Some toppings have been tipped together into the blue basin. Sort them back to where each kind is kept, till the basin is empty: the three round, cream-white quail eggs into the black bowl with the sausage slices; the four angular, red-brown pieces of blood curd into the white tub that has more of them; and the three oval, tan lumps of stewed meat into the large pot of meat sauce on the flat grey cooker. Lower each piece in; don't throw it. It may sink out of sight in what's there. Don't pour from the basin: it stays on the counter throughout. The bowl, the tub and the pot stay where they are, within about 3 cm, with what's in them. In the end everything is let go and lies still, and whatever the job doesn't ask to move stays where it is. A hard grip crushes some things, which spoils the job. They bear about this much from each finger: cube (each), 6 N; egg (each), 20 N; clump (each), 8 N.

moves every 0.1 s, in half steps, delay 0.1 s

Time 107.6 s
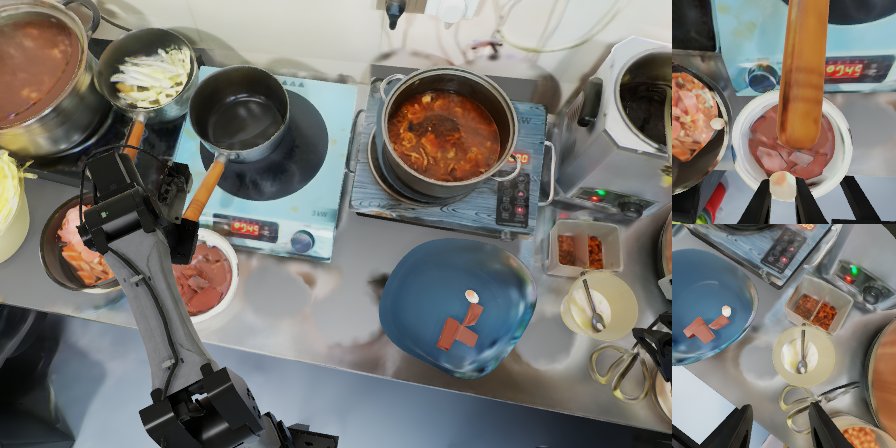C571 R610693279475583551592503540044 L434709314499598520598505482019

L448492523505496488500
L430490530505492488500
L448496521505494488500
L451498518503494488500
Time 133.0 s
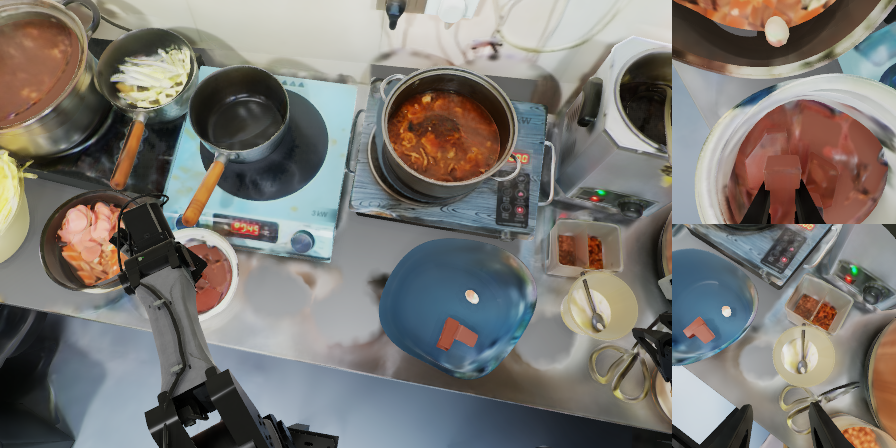C571 R610693279475583551592503540044 L429733304479597513558501582016

L498504500
hold
hold
hold
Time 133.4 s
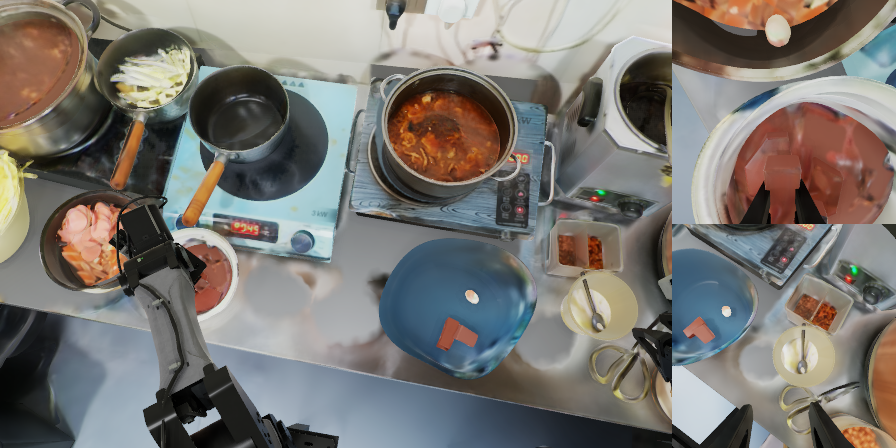C571 R610693279475583551592503540044 L429734304479597514558501582016

hold
L502500498498500500512
L502500498498500500512
L500500498498500500507
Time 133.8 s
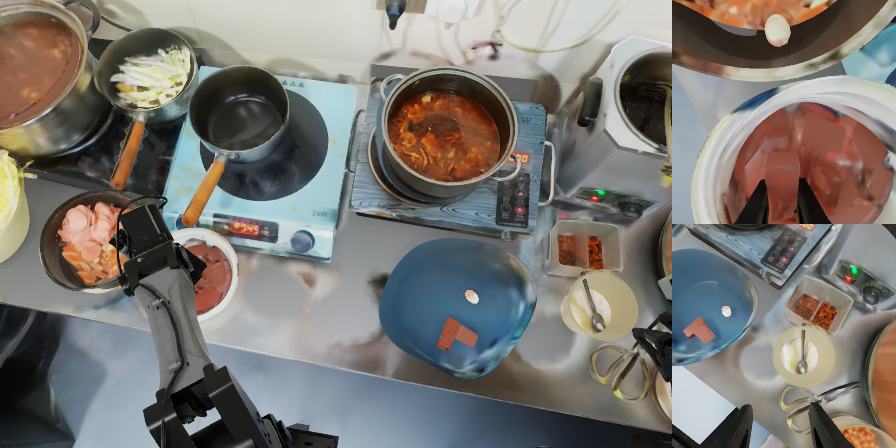C571 R610693279475583551592503540044 L429734304479597514558501582024

hold
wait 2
L514466499500502500500
L528432499500506498500
L554426497504508500500
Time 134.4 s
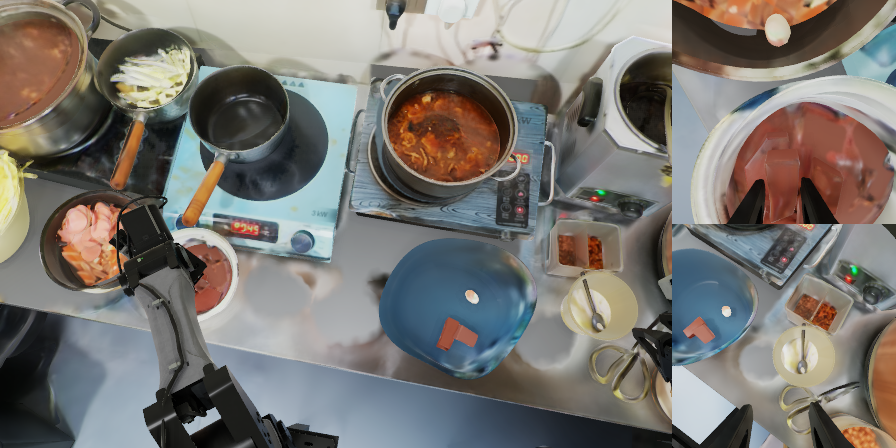C571 R610693279475583551592503540044 L429733303480597513558501582028

L578428495506510499500
L597442483506510499500
L570462478
L568480470500500496500
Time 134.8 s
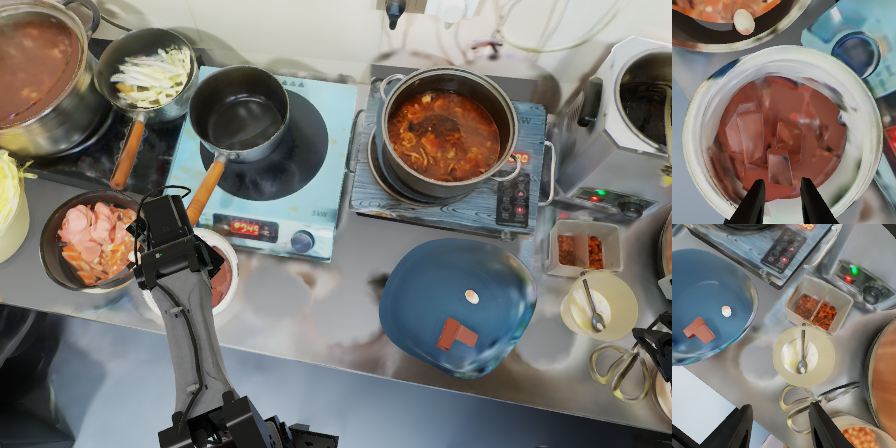C571 R610693279475583551592503540044 L439725305480596518565499576028

L573488465500500496500
L591486466500502498500
L568482472
L562482472504498500500
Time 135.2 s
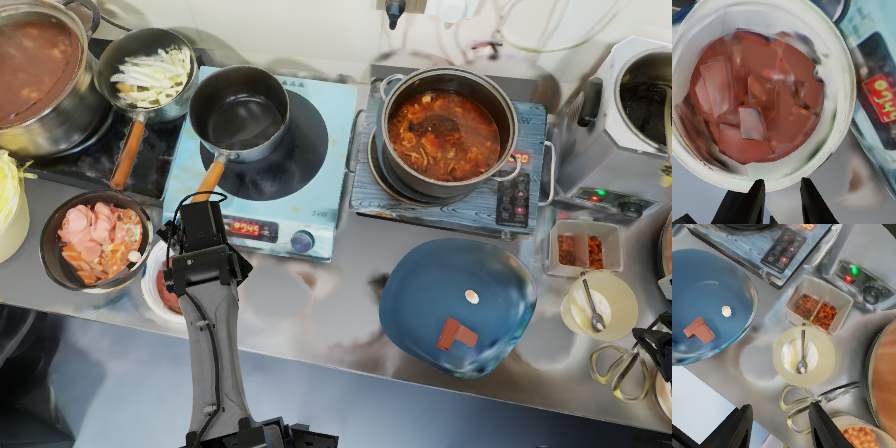C571 R610693279475583551592503540044 L451724303484597519568497573028

L565488468502498502500
L581488463502500502500
L557484469
L549484467502494504505
